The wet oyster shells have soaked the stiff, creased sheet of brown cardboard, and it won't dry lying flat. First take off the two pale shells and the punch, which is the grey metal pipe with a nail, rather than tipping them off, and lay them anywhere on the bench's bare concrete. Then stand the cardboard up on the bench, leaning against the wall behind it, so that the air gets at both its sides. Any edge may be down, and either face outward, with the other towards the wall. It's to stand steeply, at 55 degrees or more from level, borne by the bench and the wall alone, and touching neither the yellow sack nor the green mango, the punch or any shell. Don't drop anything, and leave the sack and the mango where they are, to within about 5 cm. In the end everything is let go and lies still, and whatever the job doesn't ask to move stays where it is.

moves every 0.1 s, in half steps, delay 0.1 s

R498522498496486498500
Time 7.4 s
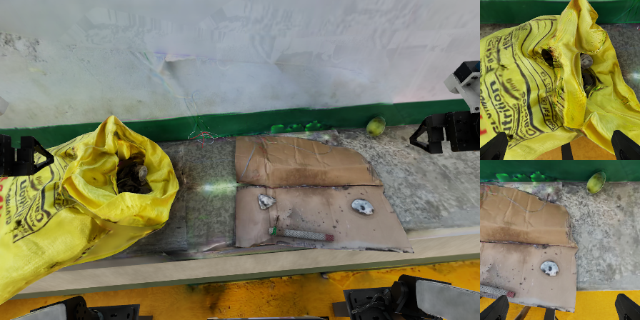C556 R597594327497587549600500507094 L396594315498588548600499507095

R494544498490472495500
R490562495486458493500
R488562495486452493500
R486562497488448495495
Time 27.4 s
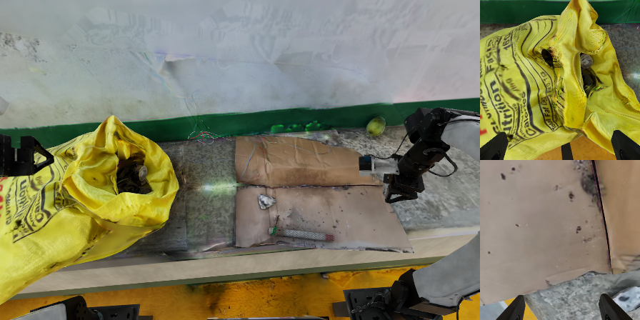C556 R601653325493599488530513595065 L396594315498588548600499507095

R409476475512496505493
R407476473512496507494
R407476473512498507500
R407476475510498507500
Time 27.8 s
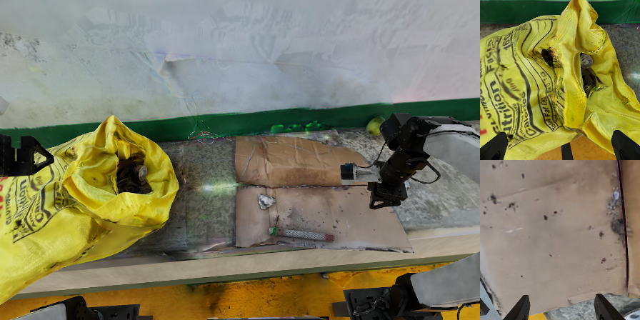C556 R588652320494599489525512596058 L396594315498588548600499507095

R407478475510498509500
R407480473508498508500
R407480469508500508495
R405478469508500508495
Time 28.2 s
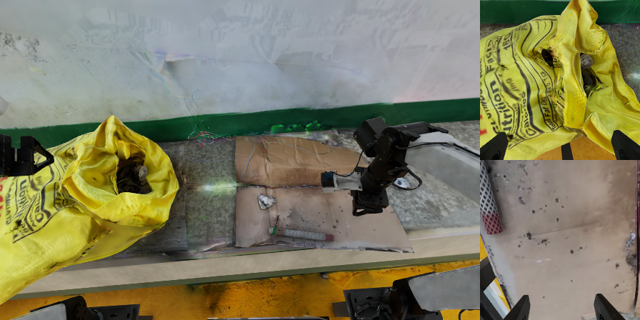C556 R574650315495599489520511597057 L396594315498588548600499507095

R405478469508500508495
R405478469507500510494
R407478469507500510495
R411478471509500510500
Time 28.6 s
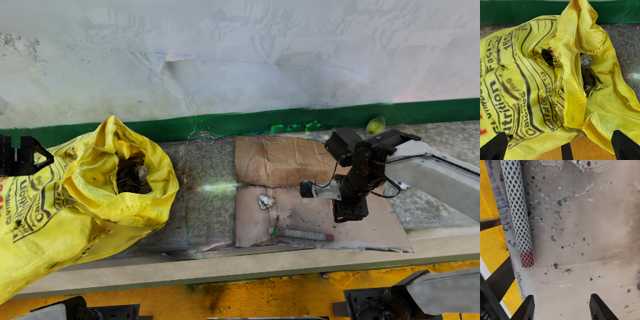C556 R561650309496599490516511598049 L396594315498588548600499507095

R431478482509502512500
R438476491509502512500
R442474495509502512500
R442474497509502512500
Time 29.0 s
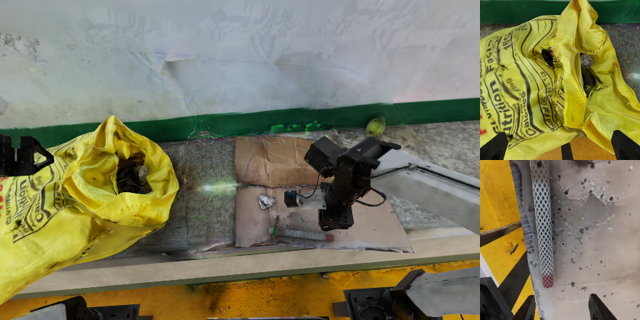C556 R552650304497599490515511598048 L396594315498588548600499507095

R442474497507500512500
R450478499507500512500
R456480502505500512500
R458482500505498512500
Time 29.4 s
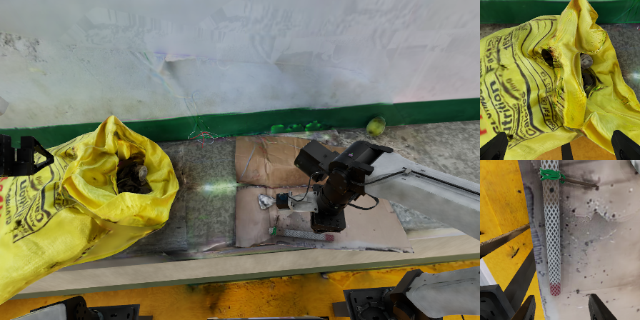C556 R547648302496600492515509599048 L396594315498588548600499507095

R458482500505498512500
R458482500505498512500
R458482502505498512500
R462482504505498512500
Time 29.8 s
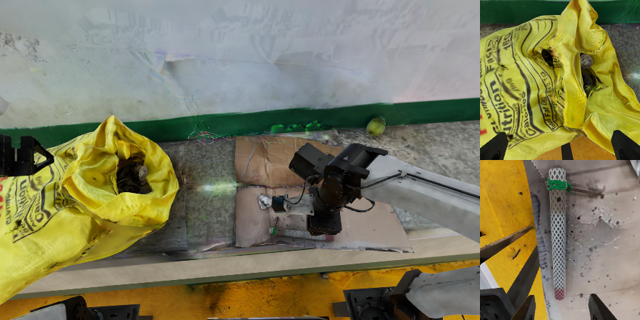C556 R545648301496600492514509599048 L396594315498588548600499507095

R468482506505498512500
R472482507503498512500
R474482507503498512500
R474482507503498512500
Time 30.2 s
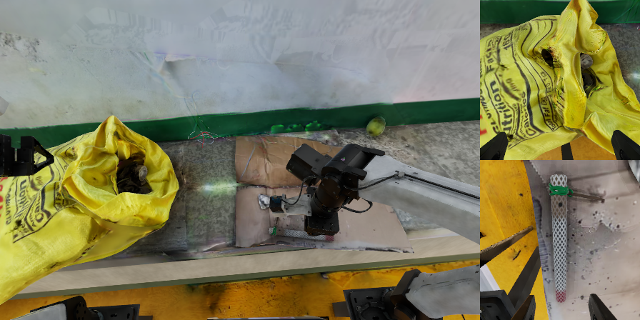C556 R544648301496600492515509599048 L396594315498588548600499507095

R474482505505498512500
R476482505505498512500
R476482505505496512500
R476482505505496512500
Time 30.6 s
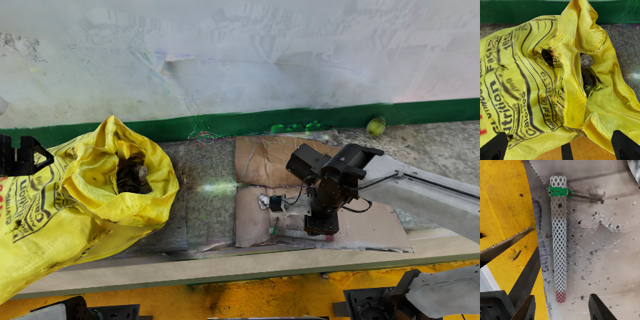C556 R544648301496600492515509599048 L396594315498588548600499507095

R476482505505496512500
R476482505505496512500
R476482505503496512500
R476482505503496512500
R478484505505496510500
R480484505505498510500
R480486505504498508500
R482486505504498508500
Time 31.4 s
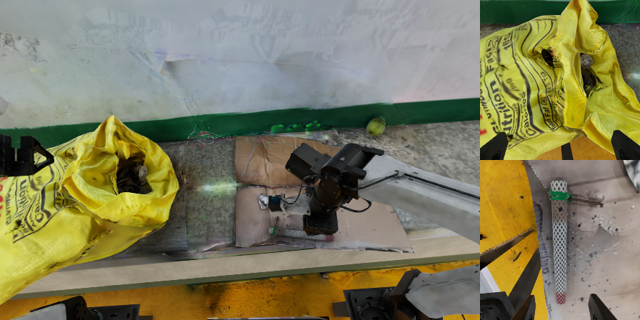C556 R543648301495600492514509599048 L396594315498588548600499507095

R482486505504498508500
R484486503504498508500
R484486503504498508500
R484486503504498508500
R484486503504498508500
R484486503504498508500
R484488503504498508500
R488490503504498506500
R492492502
R496492502
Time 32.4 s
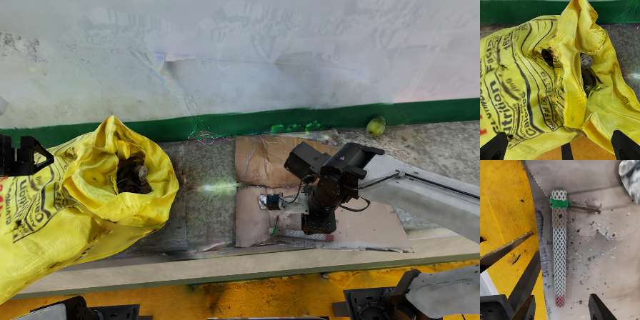C556 R541647301493599493513508599048 L396594315498588548600499507095

R496492502
R498494502
R498494502
R494522500
R492550498
R492578492500498502500
R495594490
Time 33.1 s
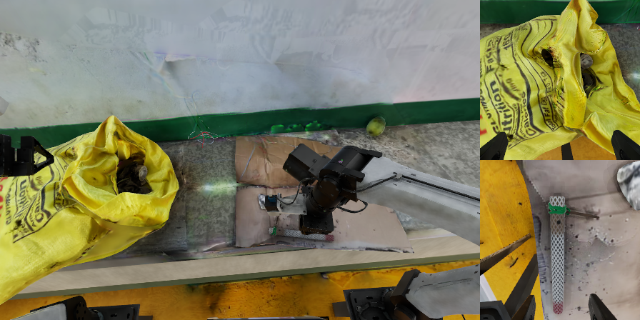C556 R540650301491599494513507599048 L396594315498588548600499507095

R490584495
R488568499
R490548501
R494538500
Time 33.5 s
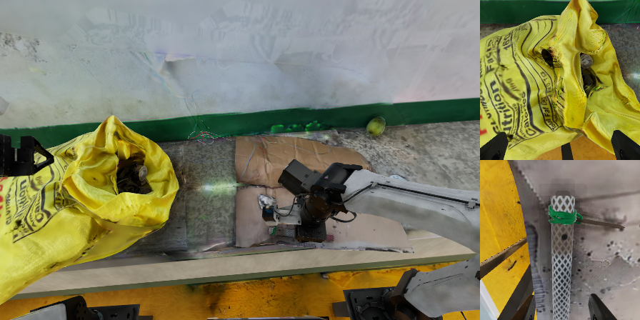C556 R539661300492599493512508599048 L396594315498588548600499507095

R500528498500500500495
R502522494498500498495
R506518492498500498490
R509518490496500496490
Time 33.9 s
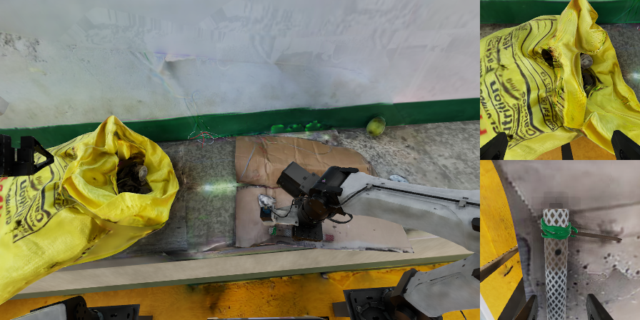C556 R538663301489599495512506599042 L396594315498588548600499507095

R510516491496500496490
R511516489496500496490
R511516489496500496490
R511516489496500496490
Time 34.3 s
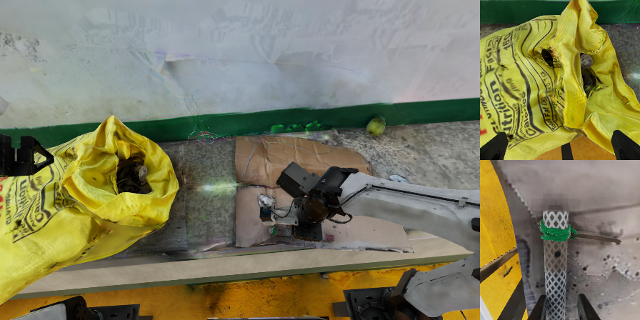C556 R537664301489599495512506599027 L396594315498588548600499507095

R510516491496500496490
R512516493496500496490
R510514495498500496491
R510512495498500496492
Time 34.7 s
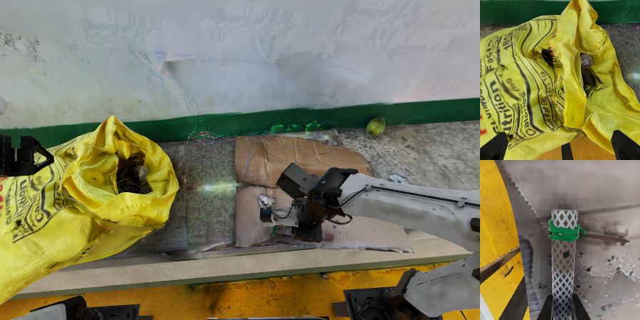C556 R537664300489599495511507599017 L396594315498588548600499507095

R510512495498500496495
R510512495498500496495
R510486495498500496505
R510460495
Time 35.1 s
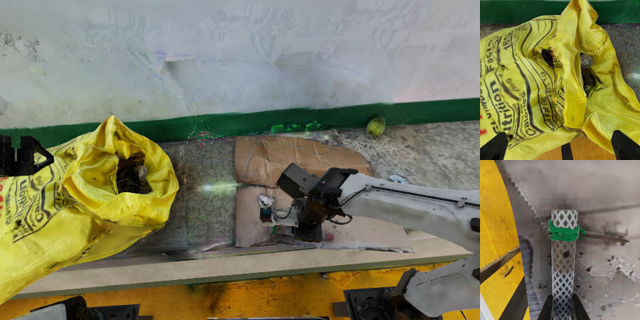C556 R537664300489599495511507599016 L396594315498588548600499507095

R510434495
R508410498
R506426500
R508454496
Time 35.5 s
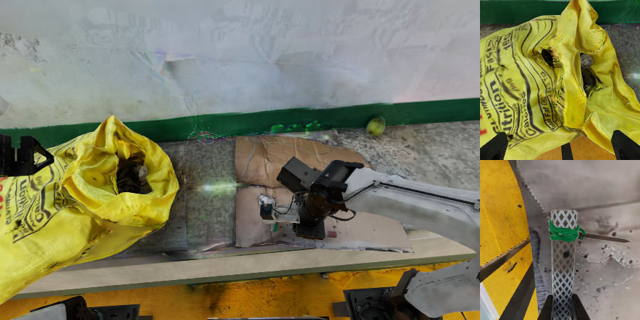C556 R537657301489599494512507599016 L396594315498588548600499507095

R514480491
R512488493
R508488498
R506488500
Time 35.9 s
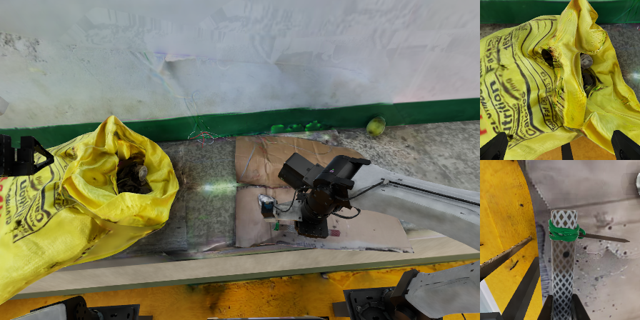C556 R538654300490599493512508599016 L396594315498588548600499507095

R504488500
R504488500
R504488500
R504488500
R504488500
R504488502
R502488504
R500490506
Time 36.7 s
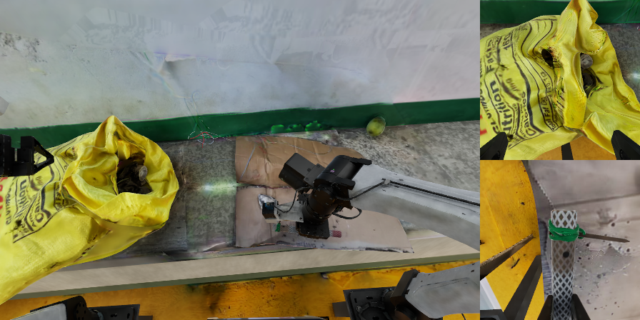C556 R539654299491599492512509599016 L396594315498588548600499507095

R498492506
R498492506
R498494506
R500496504
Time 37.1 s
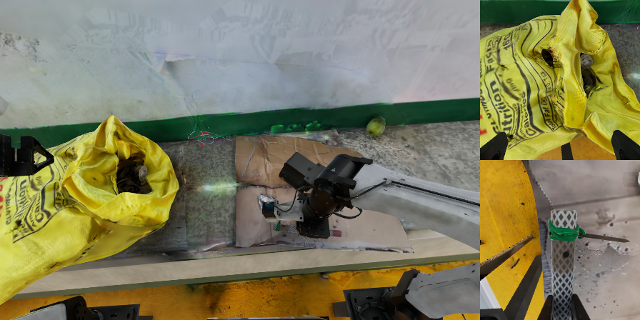C556 R539653299491599493512508599016 L396594315498588548600499507095

R500496504
R500496504
R500496504
R500496504
R500496504
R500496504
R500498504
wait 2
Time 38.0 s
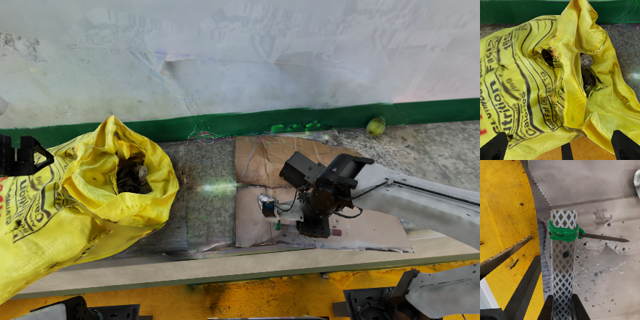C556 R539652300491599493512508599016 L396594315498588548600499507095

hold
R528500509500506498500
R557502519500512498500
R581502526498514498500
R571510514496510496500
R572514506494506494500
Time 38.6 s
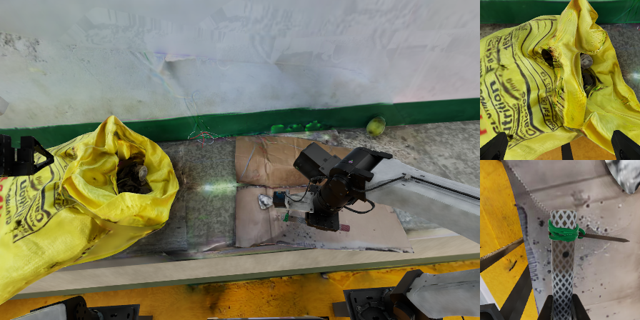C556 R546651305489599496520506598016 L396594315498588548600499507095

R576516506494506494500
R590516511494510496500
R570514506494506496500
R568514503494504496500
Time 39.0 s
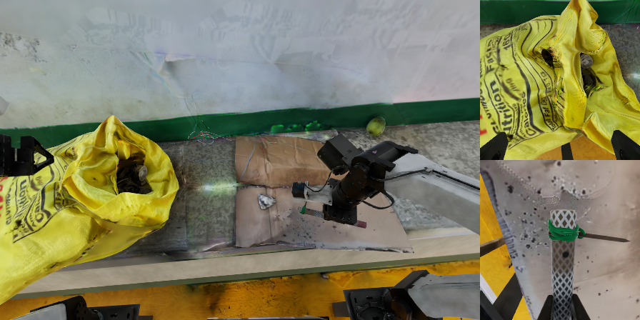C556 R557651308490599497528506596016 L396594315498588548600499507095

R570516506492504496500
R586516508492508496500
R568514503494506496500
R564516499492504498500
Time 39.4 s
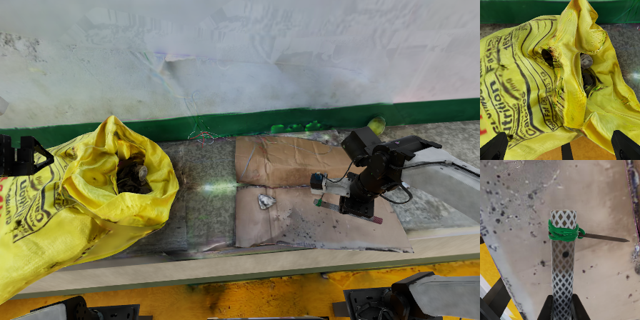C556 R569651313491600498535505593016 L396594315498588548600499507095

R570516502492504498500
R584516506492508498500
R562516501492504498500
R558516505490504497500
